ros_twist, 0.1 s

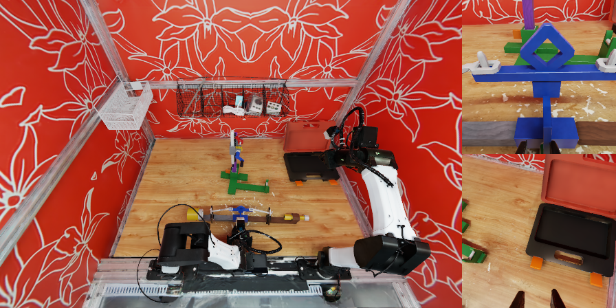R 352 -315 291, 66 19 -73, 28 -96 0, 20. L 162 34 60, 96 -1 -27, -2 -100 -4, 19. Camera -138 59 881, 65 1 -76, 0 -100 -1

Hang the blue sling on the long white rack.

right_twist: {linear: {x: 0.000, y: 0.000, z: 0.000}, angular: {x: 0.00, y: 0.00, z: 0.00}}
right_gripper: {position: 0.020}
left_twist: {linear: {x: 0.027, y: -0.005, z: -0.006}, angular: {x: -0.03, y: 0.03, z: -0.03}}
left_gripper: {position: 0.020}
